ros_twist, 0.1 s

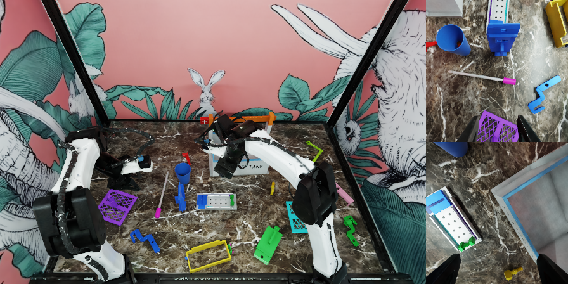R 373 -19 149, 23 10 -97, 87 -47 16, 87. L 279 290 183, 4 -50 -87, -100 -8 0, 41. Camera -136 48 887, 64 -1 -76, 0 -100 1

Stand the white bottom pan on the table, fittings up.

right_twist: {linear: {x: -0.085, y: 0.072, z: -0.061}, angular: {x: -0.18, y: 0.21, z: 0.60}}
right_gripper: {position: 0.088}
left_twist: {linear: {x: 0.000, y: 0.000, z: 0.000}, angular: {x: 0.00, y: 0.00, z: 0.00}}
left_gripper: {position: 0.041}
